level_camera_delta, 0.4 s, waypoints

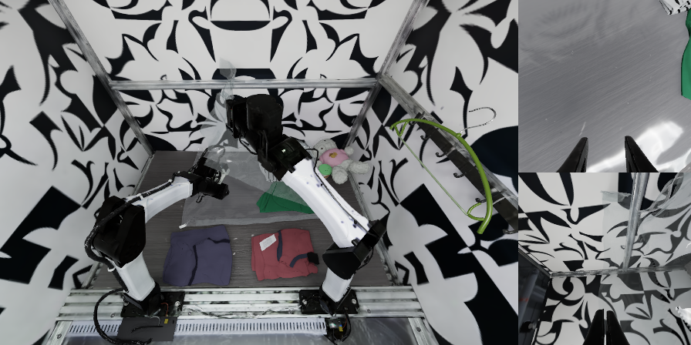R -81 291 485, -52 -1 86, -7 100 -3, 1. L -159 718 466, 31 87 38, 89 -12 -44, 33. Camera 801, 0 78 63, 100 0 0

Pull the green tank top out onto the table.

R500501500500499500499 L624515529491518493501
